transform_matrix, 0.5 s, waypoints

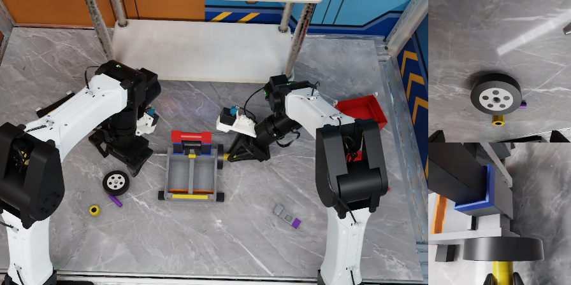R 332 -95 43, -27 70 -66, 93 1 -36, 16. L 289 167 78, -28 18 -94, -55 -84 0, 85. Camera -43 -40 890, 43 -1 -90, 2 -100 2
right matrix: 0.246 0.931 -0.268 0.332 0.715 0.013 0.699 -0.095 0.655 -0.364 -0.663 0.043; gripper: 0.016
left matrix: 0.790 -0.546 -0.280 0.289 -0.515 -0.838 0.181 0.167 -0.333 0.001 -0.943 0.078; gripper: 0.085

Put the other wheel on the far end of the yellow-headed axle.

right matrix: 0.249 0.932 -0.265 0.332 0.709 0.011 0.705 -0.095 0.659 -0.363 -0.658 0.043; gripper: 0.001
left matrix: 0.787 -0.534 -0.309 0.284 -0.494 -0.845 0.203 0.172 -0.370 -0.007 -0.929 0.079; gripper: 0.086
